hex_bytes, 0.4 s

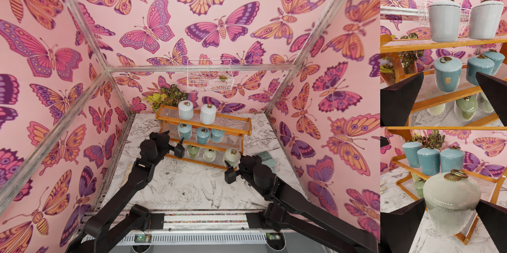R 202 596 278, -40 38 83, 90 1 43, 71. L -81 542 383, 49 16 86, 87 0 -50, 86. Camera 800, -1 77 63, 100 1 0

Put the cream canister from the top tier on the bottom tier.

6317D581F86D81A7BD53F800800800800800800000
